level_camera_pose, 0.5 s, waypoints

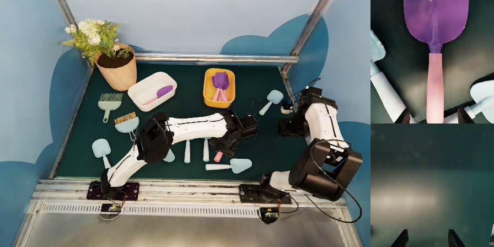R 429 702 401, 6 99 15, 100 -6 -3, 43. L 170 758 360, 6 99 15, 87 2 -50, 49. Camera 820, 1 84 54, 100 -2 0
R607676350506599515600494497043 L543689340506599515587502450049

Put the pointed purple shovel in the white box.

R607676350506599515600494497044 L544703341506599514586502449050
